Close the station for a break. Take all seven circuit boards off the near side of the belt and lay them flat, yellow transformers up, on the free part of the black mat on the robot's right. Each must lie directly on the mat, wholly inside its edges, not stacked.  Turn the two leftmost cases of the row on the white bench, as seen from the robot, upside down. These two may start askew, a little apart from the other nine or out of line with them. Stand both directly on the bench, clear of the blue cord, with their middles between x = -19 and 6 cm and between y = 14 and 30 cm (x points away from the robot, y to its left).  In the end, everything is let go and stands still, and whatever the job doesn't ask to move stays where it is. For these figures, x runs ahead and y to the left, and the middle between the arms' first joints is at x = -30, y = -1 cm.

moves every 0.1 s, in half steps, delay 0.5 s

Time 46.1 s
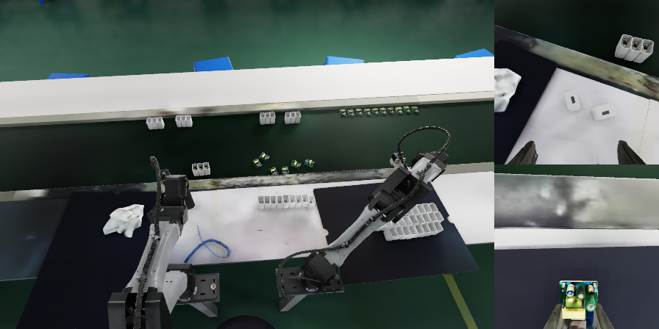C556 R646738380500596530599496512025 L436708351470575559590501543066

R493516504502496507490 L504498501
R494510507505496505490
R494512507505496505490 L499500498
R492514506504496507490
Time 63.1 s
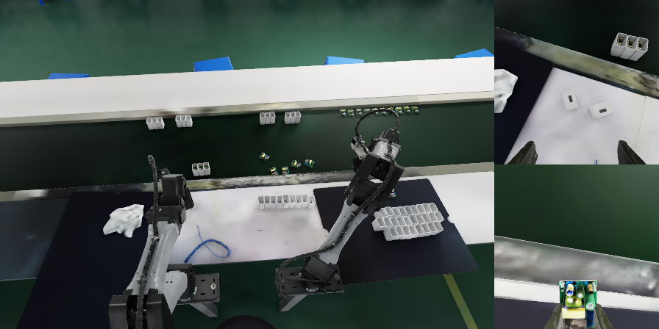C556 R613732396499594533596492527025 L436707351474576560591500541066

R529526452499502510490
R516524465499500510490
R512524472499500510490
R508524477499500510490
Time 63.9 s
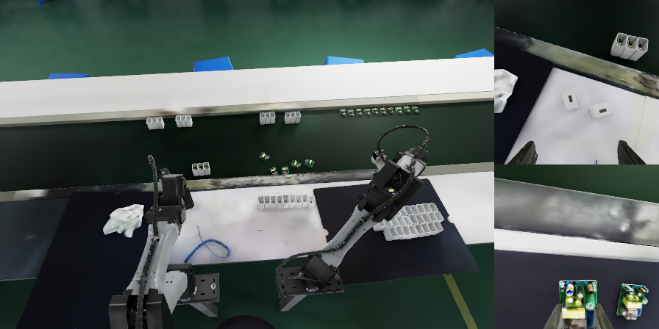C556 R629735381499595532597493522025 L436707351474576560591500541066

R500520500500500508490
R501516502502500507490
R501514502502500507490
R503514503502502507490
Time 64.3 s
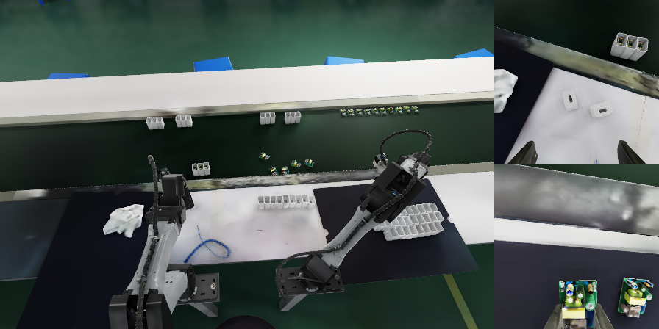C556 R630738378498595530597496522025 L436707351474576560591500541066

R503514503502502507490
R505510505502502507490
R505504505503502505490
R507498506505502505490
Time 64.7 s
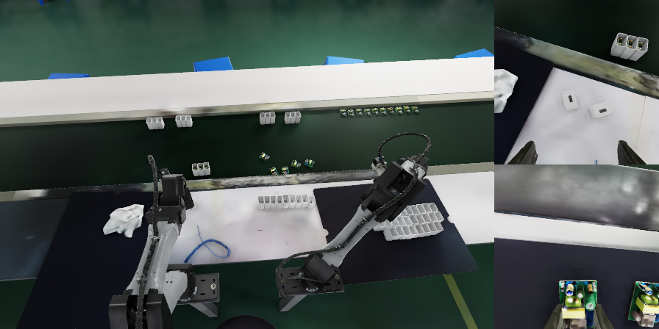C556 R630742377495596528598498522025 L436707351474576560591500541066

R507496506505502503490
R507496506505502503524
R507496506505502503524
R505496505503502503521
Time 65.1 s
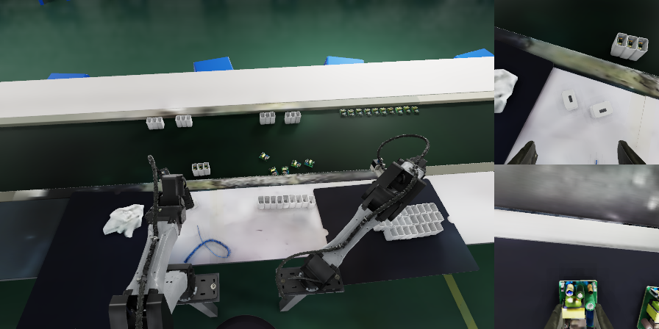C556 R629744377494596527598500522025 L436707351474576560591500541066

hold
hold
R496504499
R497502497
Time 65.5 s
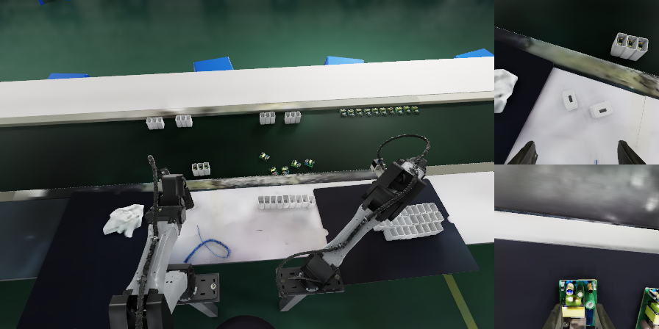C556 R630744377494596528598500522037 L436707351474576560591500541066

hold
hold
hold
R503456503506500493500
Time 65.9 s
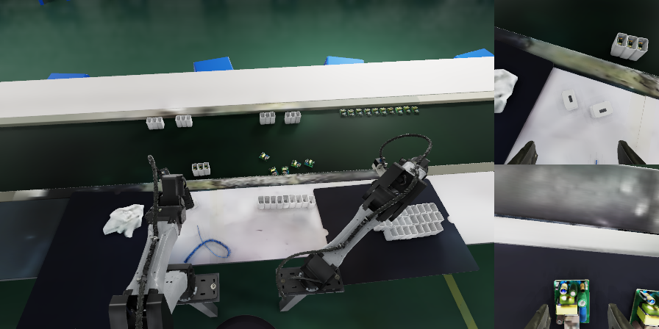C556 R631744378493595530598500522048 L436707351474576560591500541066

R508412508512500487500
R499384518517498482500
R490360528523496477500
R467382545524490481500
R447422558520486489500
R429468566511482497500
R426494567508482500500
R433510559505484503500
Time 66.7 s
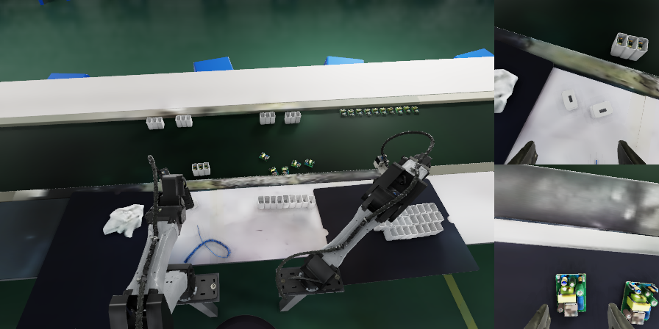C556 R631736379497594533598496522048 L436707351474576560591500541066

R438526554503486505500
R436526553505484505500
R431520558505484503500
R425506565510482501500
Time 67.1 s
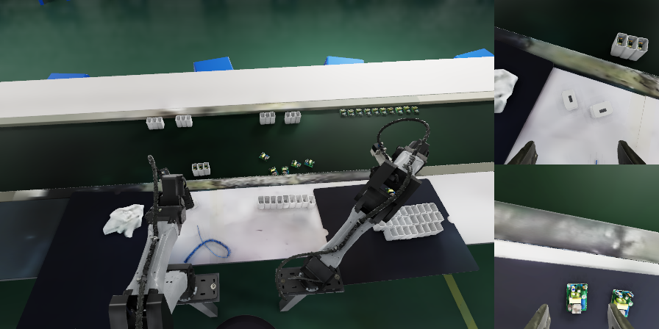C556 R624726386498592539596490528048 L436707351474576560591500541066

R422496566513482499500
R421498564512482501500
R423500558510482503500
R422502554510484503500
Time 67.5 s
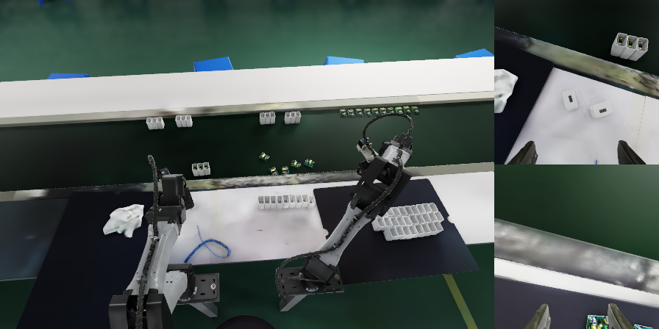C556 R614729394492592539593493535048 L436707351474576560591500541066

R419502555510484503500
R417498555510482503500
R415498554512482503500
R416498552512482503500
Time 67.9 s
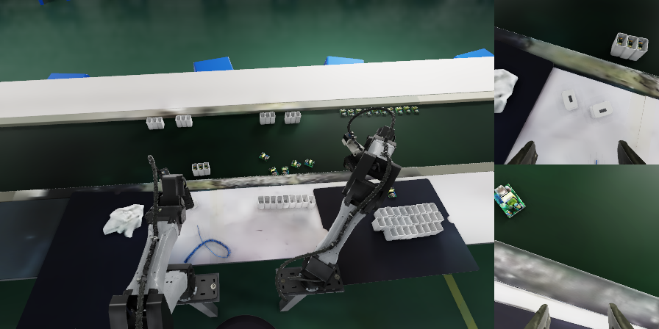C556 R602729403487590542589492544048 L436707351474576560591500541066

R416494552512484501500
R414490550512484501500
R413490549514484504500
R411490547514482504500
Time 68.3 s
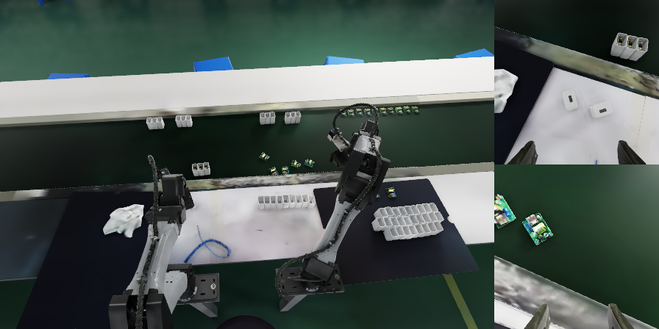C556 R589730409481589542585494552048 L436707351474576560591500541066

R412490545514482504500
R410490542514482504500
R409488540514482504500
R407488538513484506500
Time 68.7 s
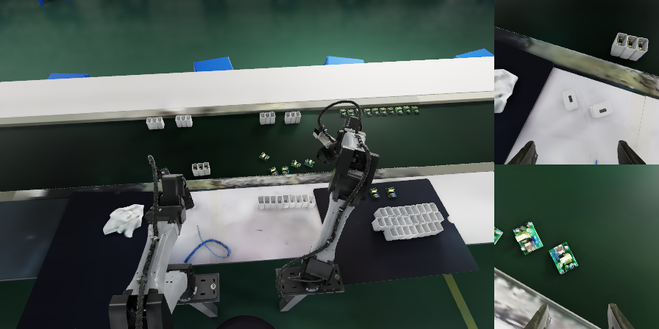C556 R576730415475588541580494560048 L436707351474576560591500541066

R408488536513484506500
R406490533513484506500
R405490531513482506500
R404492528513482507500
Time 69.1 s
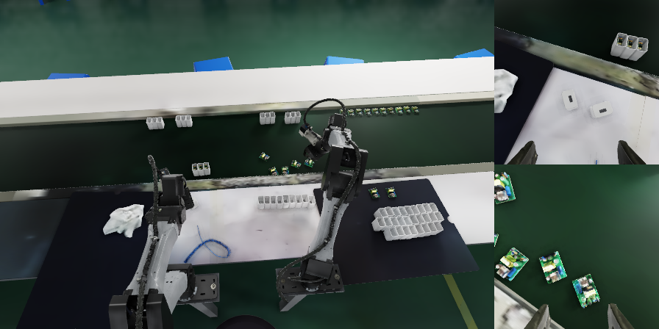C556 R562731419469586541574495567048 L436707351474576560591500541066

R404494528513482507500
R405498524511484507500
R405502522511484507500
R412506520509486506500
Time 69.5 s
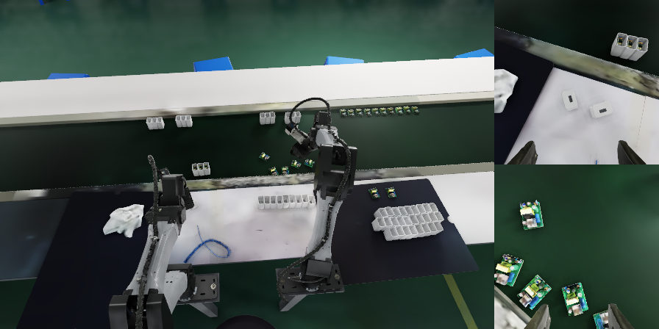C556 R548731421463584540568495573048 L436707351474576560591500541066

R420510520509486506500
R447504521509492504500
R459506522507494504500
R465508522507496504500
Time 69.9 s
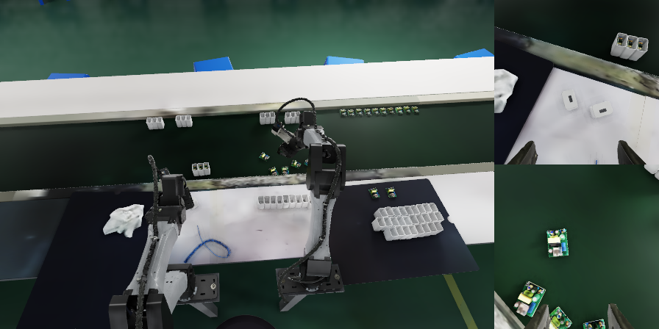C556 R534732423457582537561496579048 L436707351474576560591500541066

R470506521507496504500
R471512517505496503500
R475512518505496503500
R478508519506496502500
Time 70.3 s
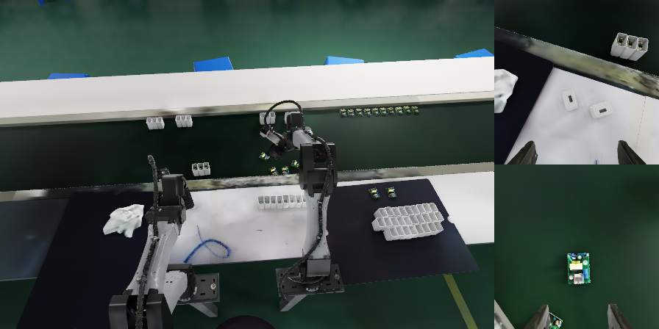C556 R523736423453582534556498583048 L436707351474576560591500541066

R481506518506496502500
R481504516506496502500
R483506516506496502500
R484508514506496502500
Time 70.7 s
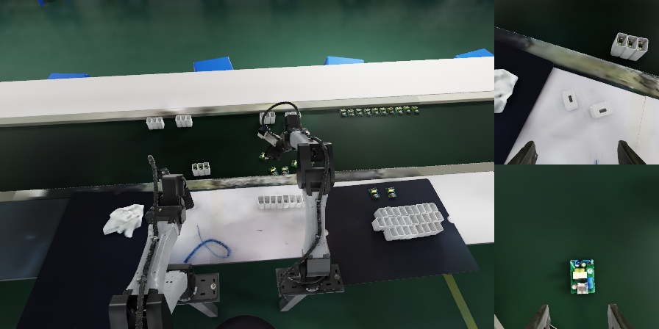C556 R521739424452582532555500583048 L436707351474576560591500541066

R484510514506496502500
R484504512506496502500
R484498514508498502500
R484492514508498500500
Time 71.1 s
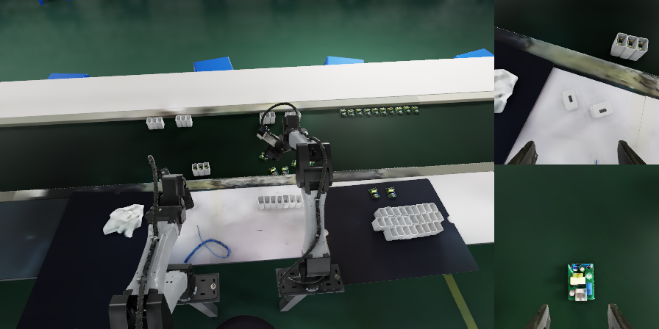C556 R520741425452582532555500584048 L436707351474576560591500541066

R484490514508498500500
R484490512508496500500
R486490513508496500500
R489490511508498500500
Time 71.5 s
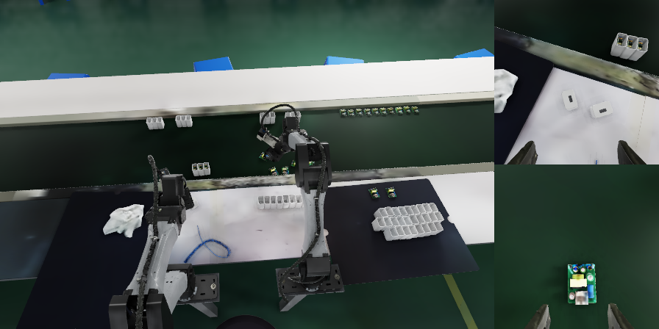C556 R520744425451582530555502584048 L436707351474576560591500541066

R493494511506498502500
R497496505
hold
hold
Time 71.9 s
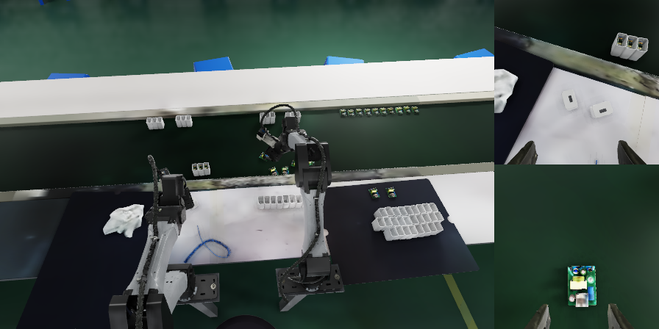C556 R519744426451582531555501584048 L436707351474576560591500541066

hold
hold
R500512500
R499524502498498499500
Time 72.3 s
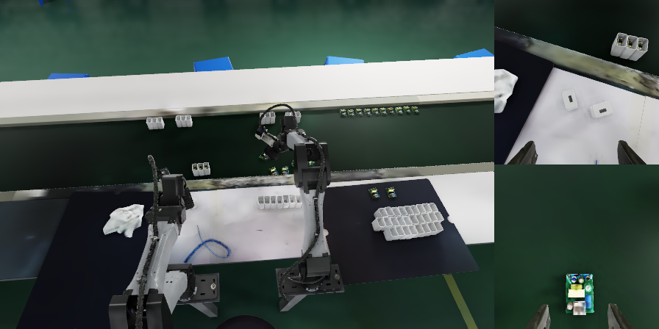C556 R518743427451581533554499584048 L436707351474576560591500541066

R499524502
R499528502
R501522502496498499500
R501516504
R501514504
R501518496
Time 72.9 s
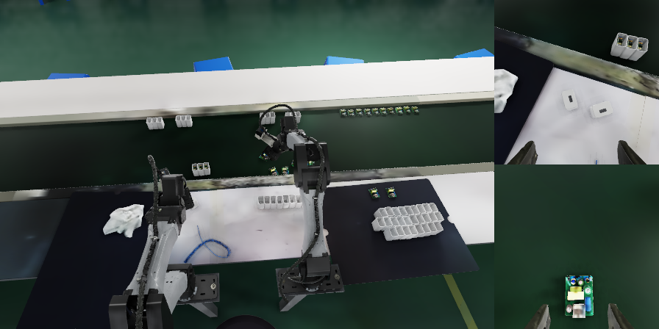C556 R518744427450580532554499584048 L436707351474576560591500541066

R501518496
R501520498496498499500
R500518500
R502512501
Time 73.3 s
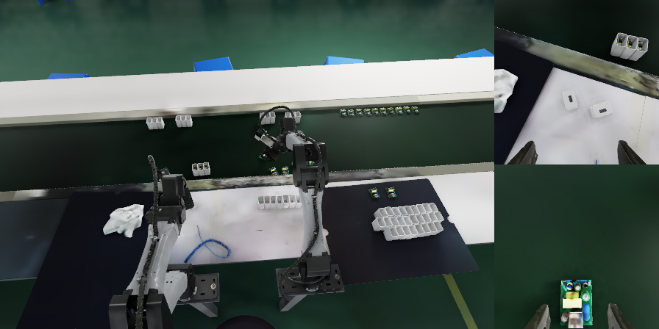C556 R518747428450581532553500585048 L436707351474576560591500541066

R501510496
R501506496
R502504494
R502504494
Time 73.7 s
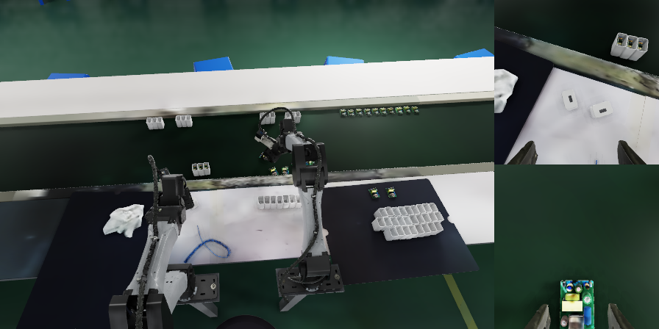C556 R518750429450581531553501585048 L436707351474576560591500541066

R502506494
R502504494
R502506494
R502504494
R501504496
hold
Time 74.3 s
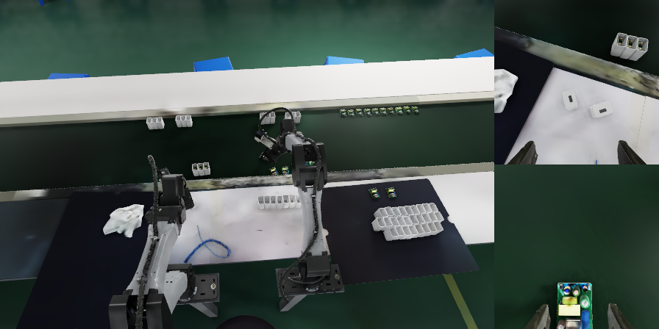C556 R518750429450581531553500585048 L436707351474576560591500541066

hold
hold
hold
hold
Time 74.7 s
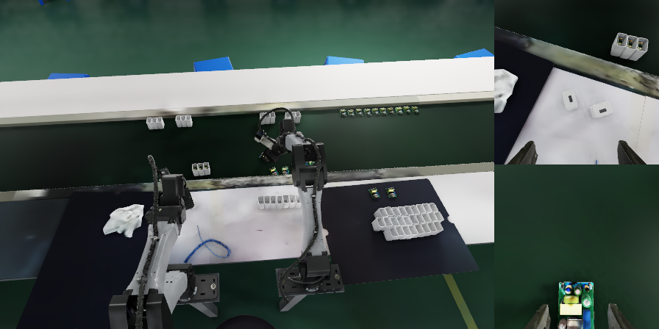C556 R518751428450581530553501585048 L436707351474576560591500541066

R502500501498502499460
R502500501498502499460
R501500502500502500470
R501498502500502500475
R501498502500500500475
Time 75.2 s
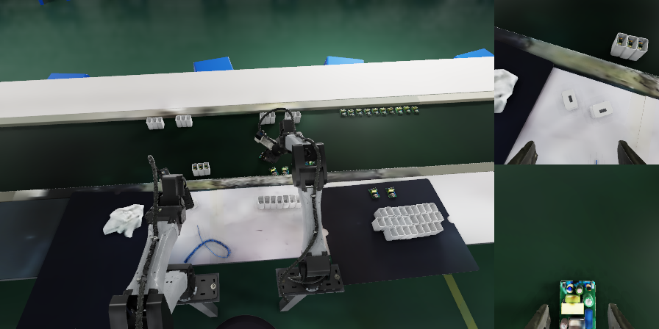C556 R518751428450582530553501585048 L436707351474576560591500541066

R499498502500500500475
R498456506508500500490
R499416510514500502490
R508382500518502501490
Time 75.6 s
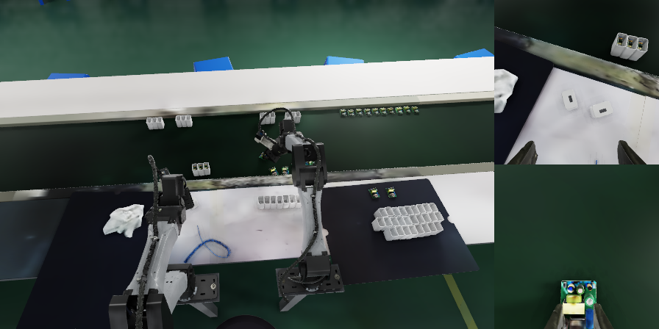C556 R518751428450582529553502585025 L436707351474576560591500541066

R516350488522504502490
R538360483522508502490
R560388485520512501490
R582432487515518500490
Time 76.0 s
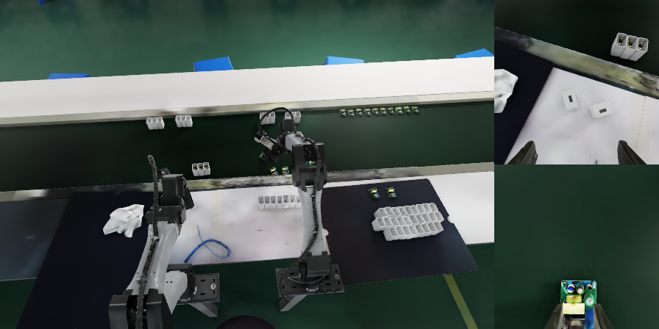C556 R518751428450582529553502585025 L436707351474576560591500541066

R592462479508520500490
R589470476508518500490
R584460479511518499490
R581450482515518498490
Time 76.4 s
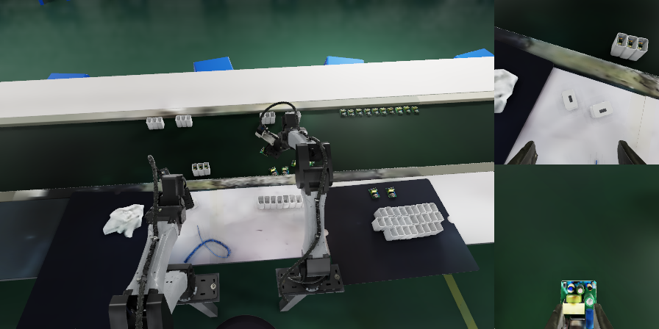C556 R519736425450579535553496585025 L436707351474576560591500541066

R579448482517518498490
R580454478515518498490
R581460474513518497490
R580464471513518497490
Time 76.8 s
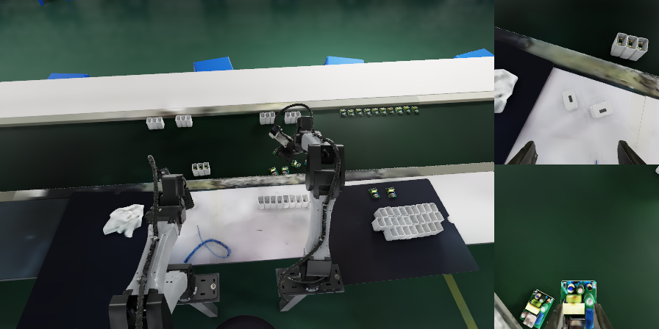C556 R533735420454580539562498578025 L436707351474576560591500541066

R579466467513518497490
R576464464514518495490
R576464464514518495490
R572464463514518495490
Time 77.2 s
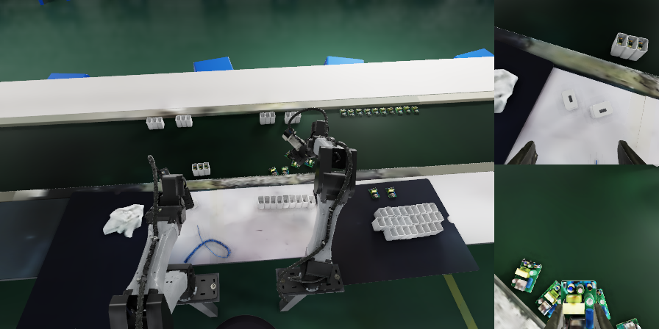C556 R546733416458580544570497572025 L436707351474576560591500541066

R572466461514518495490
R571468457514518493490
R570468452514520493490
R567468451514520493490
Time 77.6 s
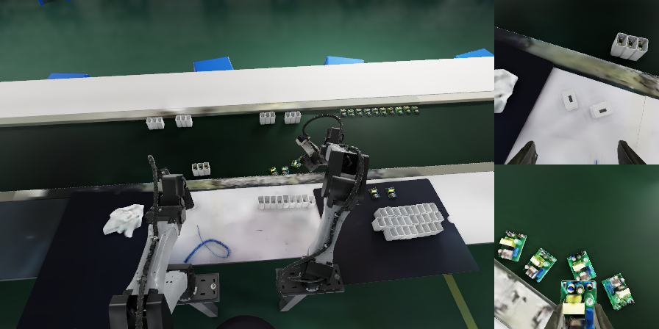C556 R559733409464580548577497563025 L436707351474576560591500541066

R565468449514520493490
R563470448512520493490
R562472444512520493490
R559474441513520491490
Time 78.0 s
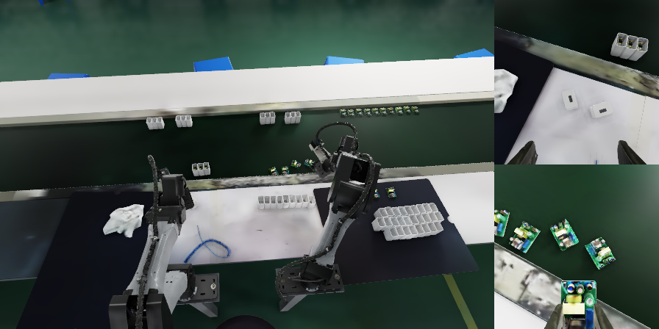C556 R570733401470580553584497554025 L436707351474576560591500541066

R556476438513520491490
R554476438513520491490
R552476437513522491490
R548478436511522490490
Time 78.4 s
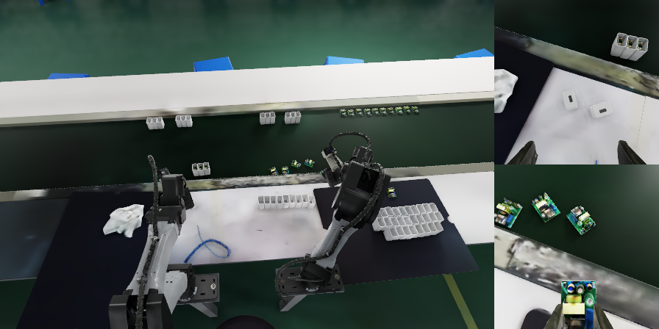C556 R580732391477579557590496543025 L436707351474576560591500541066

R545482433511522490490
R542486435511522490490
R539492432508522492490
R528502441506518493490
